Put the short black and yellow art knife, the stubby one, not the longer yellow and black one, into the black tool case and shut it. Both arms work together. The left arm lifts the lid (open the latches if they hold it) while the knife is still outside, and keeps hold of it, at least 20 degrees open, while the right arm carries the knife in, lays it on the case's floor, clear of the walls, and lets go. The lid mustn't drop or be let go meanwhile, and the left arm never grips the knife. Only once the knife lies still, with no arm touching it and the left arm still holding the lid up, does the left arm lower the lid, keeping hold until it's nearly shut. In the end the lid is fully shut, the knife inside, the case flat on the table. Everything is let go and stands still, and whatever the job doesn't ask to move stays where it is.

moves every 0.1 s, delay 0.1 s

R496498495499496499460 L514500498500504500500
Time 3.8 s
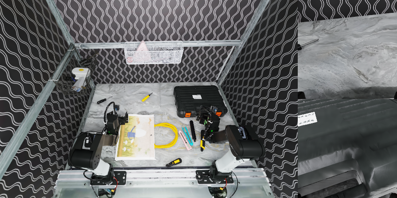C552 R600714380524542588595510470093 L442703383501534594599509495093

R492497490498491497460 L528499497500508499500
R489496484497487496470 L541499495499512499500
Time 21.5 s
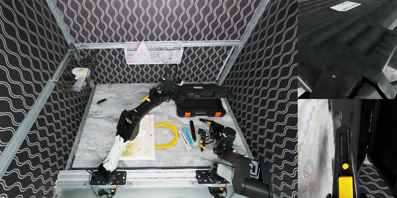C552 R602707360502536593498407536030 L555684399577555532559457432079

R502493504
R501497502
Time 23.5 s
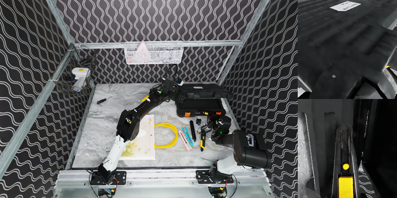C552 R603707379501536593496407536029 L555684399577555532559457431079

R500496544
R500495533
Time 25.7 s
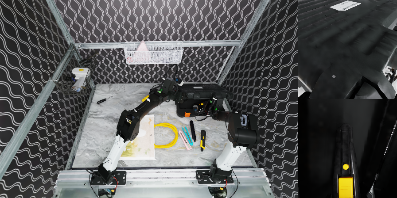C552 R604714404501561579486422561029 L555684399577555532559457431079

R498510496495500500490
R498510495496500500490
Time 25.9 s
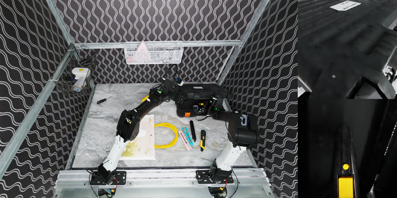C552 R604714404501562579486422561029 L555684399577555532559457431079

R498509495496500500490
R498509495496500500490
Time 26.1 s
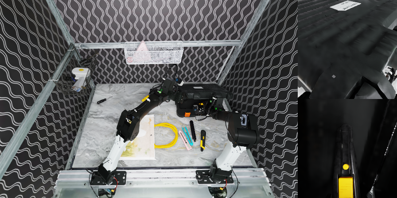C552 R604714404501562578486422561029 L555684399577555532559457431079

R498509495497500500490
R498509495497500500490
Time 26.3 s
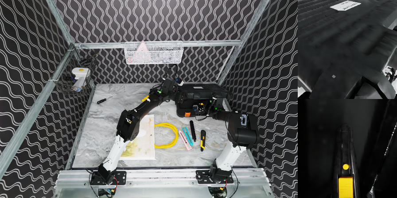C552 R604714404501562578486422562029 L555684399577555532559457431079

R499509495497500500490
R499509495497499500490
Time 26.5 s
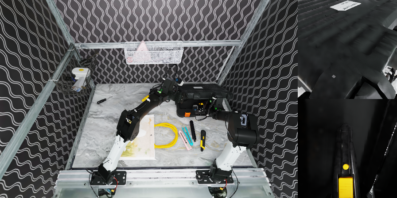C552 R604714404501562578486423562029 L555684399577555532559457431079

R498507497497499501515
R498504499497500501515
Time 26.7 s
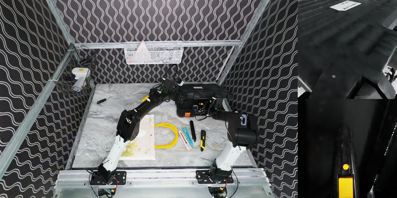C552 R604714404501562578486423562030 L555684399577555532559457431079

R498502499498500501512
R499503497
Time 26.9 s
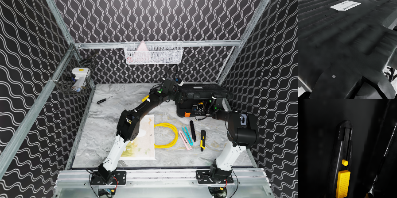C552 R603714405501562578485423562042 L555684399577555532559457431079

R499504497
R499503497
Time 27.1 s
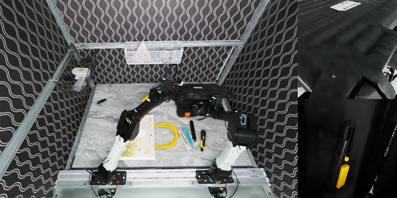C552 R603714405501562578485423562042 L555684399577555532559457431079

R499503497
R499503498
R499503498
R499503498
R499502498
R499502498
R499502498
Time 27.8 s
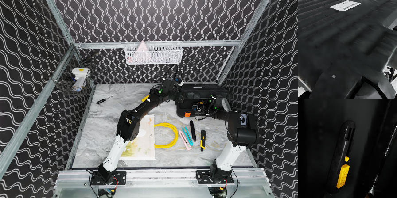C552 R603714405501563578485423562042 L555684399577555532559458431079

R499502498
R499502498
R499502498
R499502498
R499498495503500501500
R499494492508501502500
R499488488515502504500
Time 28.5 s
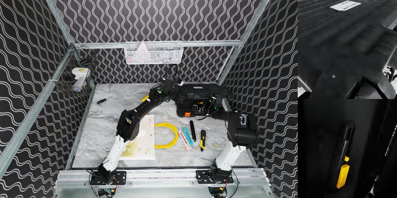C552 R603714404501562579486422561042 L555684399577555532559458431079

R499483485520502506500
R501478480523503507500
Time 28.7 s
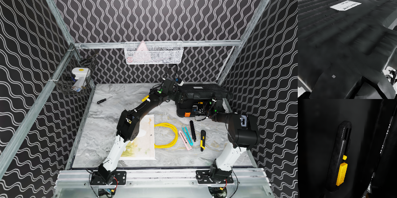C552 R602713402501556583488418556042 L555684399577555532559458431079

R501474478526503507500
R503476470520503505500
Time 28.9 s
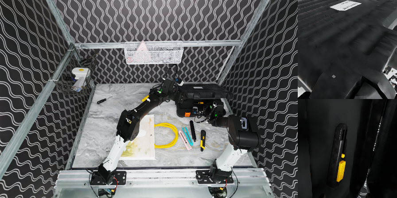C552 R602711399500548588492412548042 L555684399577555532559458431079

R504477464515502503500
R504478460511502501500
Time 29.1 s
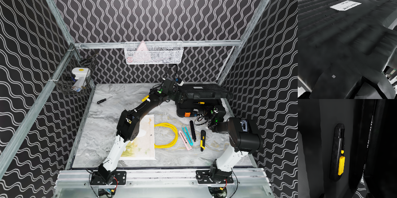C552 R601710393499541591495409541042 L555684399577555532559458431079

R505479474509502500500
R505477476509502499500
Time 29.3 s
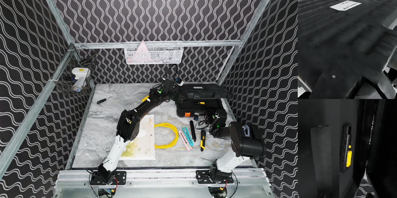C552 R601710385498541591497409541042 L555684399577555532559458431079

R506478472508502498500
R506477463509502498500
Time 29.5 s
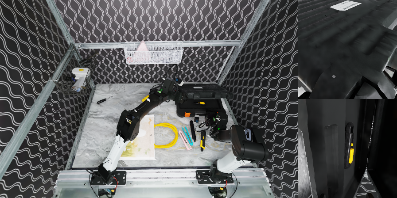C552 R600711381498541591498409541042 L555684399577555532559458431079

R506474475510501497500
R506462483514500496500 L500507501499499501490
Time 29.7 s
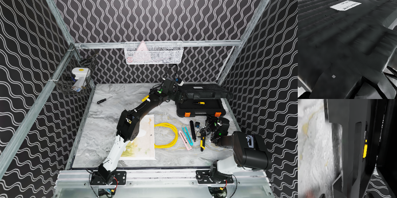C552 R600714371499546589500411546043 L555684399577555532559458431079

R506456483517500495500 L499514502498499502490
R506458473517500494500 L498521504498499504490
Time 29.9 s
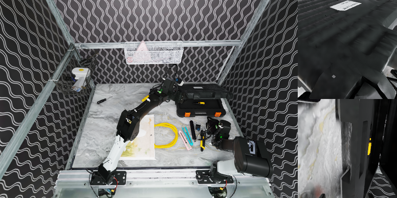C552 R600714367498547588501412547043 L555684399577555532559458431079

R505462483516500494500 L498522504498499504490
R505466497514499494500 L497532500499499505490
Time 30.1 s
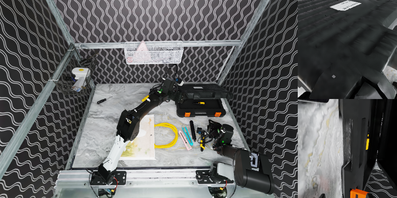C552 R601712361499544590501410544043 L555684399577555532559458431079

R505468508513499494500 L496543497500498506490
R507468511513500494500 L495547494504499505490
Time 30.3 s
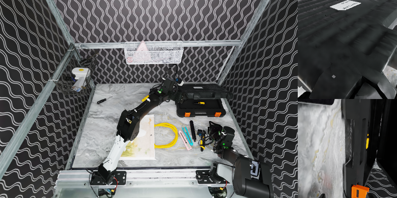C552 R600712358498545589502411545043 L555685399577555532558458430079

R508464513515500493500 L495546490506498505490
R508462514516500493500 L494544488506497504490
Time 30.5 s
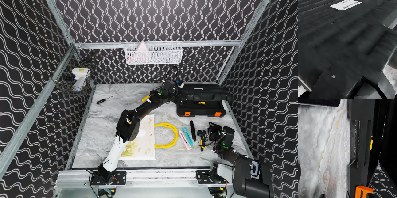C552 R600713358497547588502412547043 L555688398578554533557463427079

R509461515517500493500 L494543488507496503490
R508462515516501493500 L494542489509496503490
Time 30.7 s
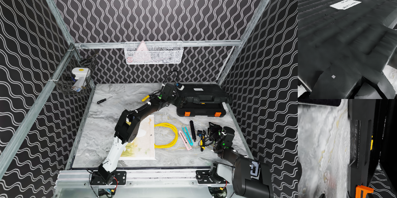C552 R600713358498546589501411546043 L555691396578552536557467425079

R506466514514500494500 L494541489509497503490
R505471512512500495500 L494539490510497502490
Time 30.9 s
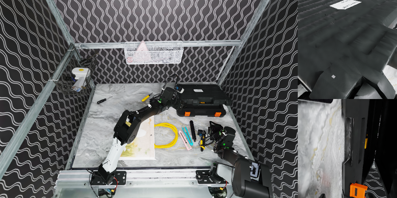C552 R601710359498543590500410543043 L555695395578549539557472423079

R504477510510501496500 L494538490510497502490
R503484507507501498500 L494538490511497502490
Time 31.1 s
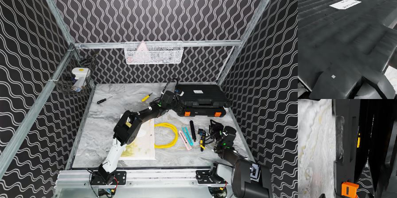C552 R601707360499539592498408539043 L555698394578546542557477421079

R502490504504501499500 L494536490511497502490
R502495502 L494536491512497502490
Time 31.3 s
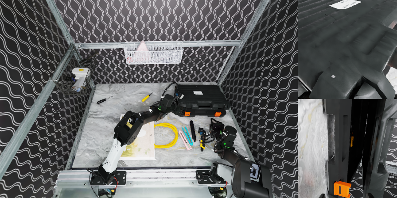C552 R601705361500535594497406535043 L555702392578543545557482420079

R501498501 L494535493512497501490
L495531496510498502490
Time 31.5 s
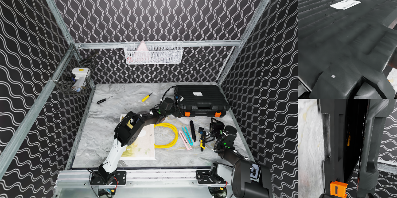C552 R602703361500534594496406534043 L555705391578541548557486419079

L495529497510498502490
R501502499 L495527498509498502490
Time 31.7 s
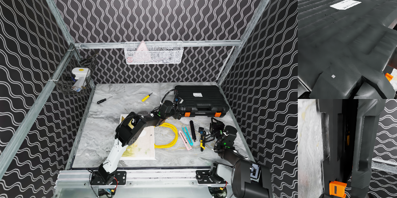C552 R602703362500534594496406534043 L555707390578538550557489419079

L495527498509498502490
L495525498509498502490
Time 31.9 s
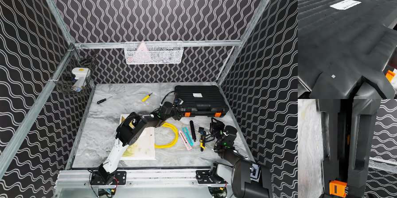C552 R602703361501534594496406534043 L555709390578537551557491419079

L495524499509498502490
L495524499510498502490
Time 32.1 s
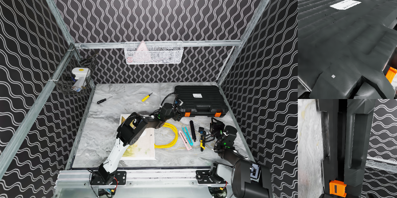C552 R602703361501534594497406534043 L555710390578535552557493418079

L495522499509498502490
L495519499508498501490
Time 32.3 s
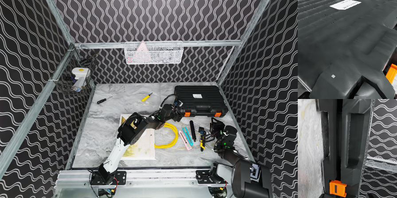C552 R602703361501534594497406534043 L555712390578534553557496418079

L495517499508498501490
L495514499507498501490
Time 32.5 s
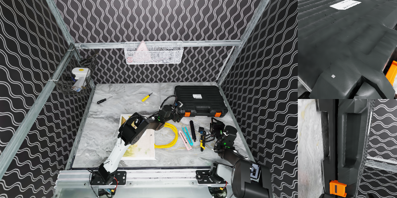C552 R602703361501534594497406534043 L555713390578533553557497418079

L495513500506498501490
L495511500505498502490
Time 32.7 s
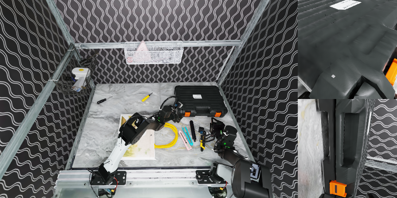C552 R602703361501534594497406534043 L555714390578532554557498418079

L495511500505498502490
L495510500505498502490
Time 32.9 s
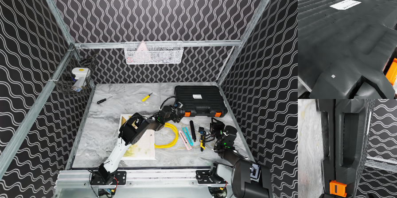C552 R602703361501534594497406534043 L555714390578532554557498418079

L495511500505498502490
L495509500504498501490
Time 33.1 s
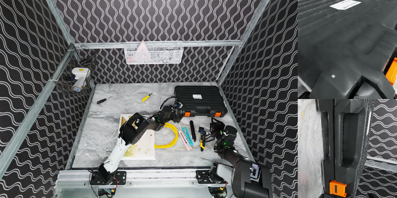C552 R602703361501534594497406534043 L555714390578532554557499418079

L495507500503498502490
L496507500502499503490
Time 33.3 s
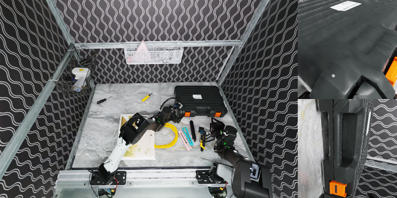C552 R602703361501534594497406534043 L555714390578530555558500418079

L496507500501499503490
L496508501501499503490
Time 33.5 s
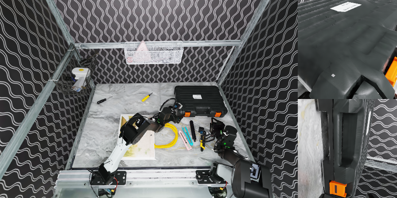C552 R602703361501534594497406534043 L555714390578529556558500419079

L496507501501499503490
L496507501501500504490
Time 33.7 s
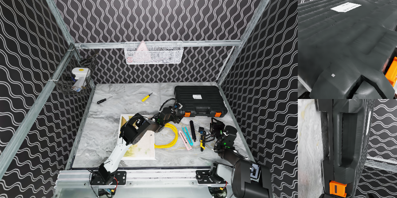C552 R602703361501534594497406534043 L555714389578528556558500419078

L496507501500500504490
L496507501500500504490
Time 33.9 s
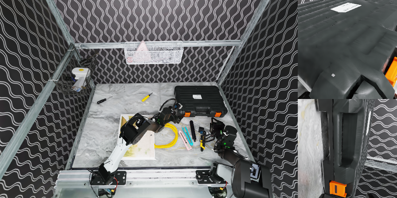C552 R602703361501534594497406534043 L555714389578528556558500419078

L496507501500500504490
L497507501500500504490
L496507501500500504490
L497507501500500504490
L496497501500500504515
L496487500500500504515
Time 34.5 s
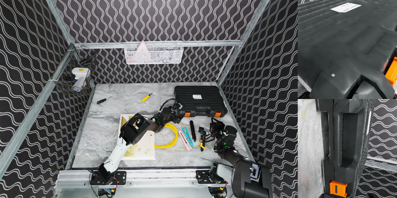C552 R602704361501534594497406534043 L555714389578528556558502418079

L496473500498499502513
L494462500490496496500
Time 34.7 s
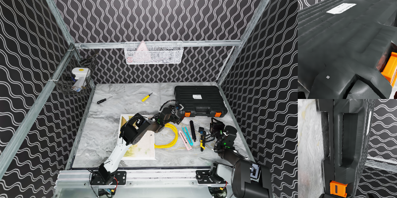C552 R602704361501534594497406534043 L555713389578528556554514417092

L492463500485494493500
L490473499482494492500
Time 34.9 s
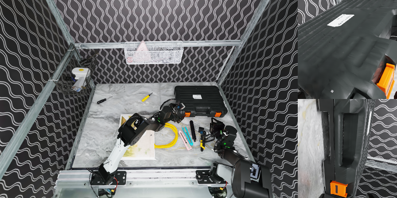C552 R602704361501534594497406534043 L555705389579526556552520417092

L480486492479494493500
L473496487478494494500
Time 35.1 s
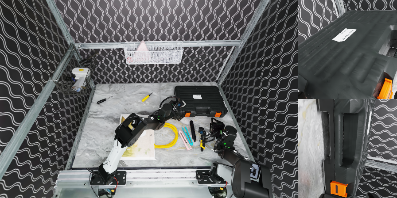C552 R602704361501534594497406534043 L555698388579524556552522418092

L473500486477493494500
L475499489479493493500
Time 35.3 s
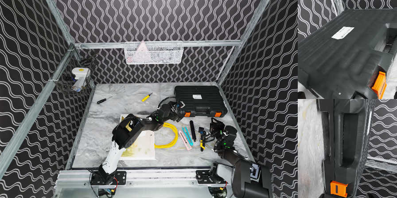C552 R602704361501534594497406534043 L552698385579526555551521417092

L477500492480493492500
L477505492479493492500
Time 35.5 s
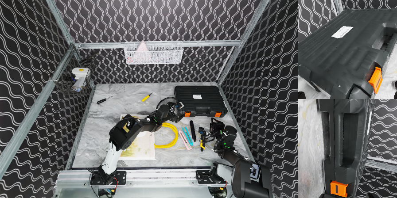C552 R602704361501534594497406534043 L550696383579527555551522417092

L479504495480492491500
L481501498481492490500
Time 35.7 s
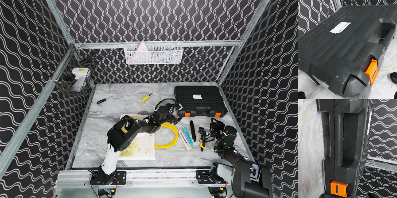C552 R602704361501534594497406534043 L547698380579529554550521416092

L482498500482492489500
L483497501482492489500
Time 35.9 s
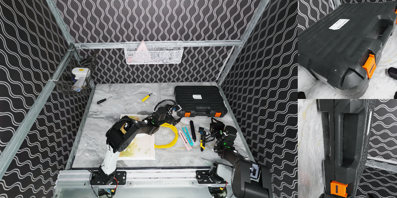C552 R602704361501534594497406534043 L546698379579529554550521416092

L483497502482491489500
L483497502481491489500
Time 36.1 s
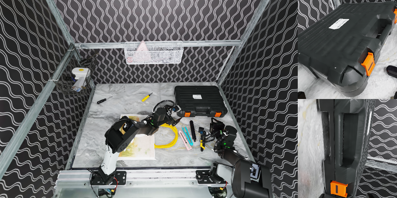C552 R602704361501534594497406534043 L545698378579529554550521416092

L484498503481491489500
L486498505481491489500
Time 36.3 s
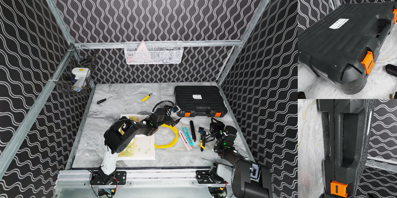C552 R602704361501534594497406534043 L544698377579529554550521416092

L488499506481491489500
L489500507481492489500
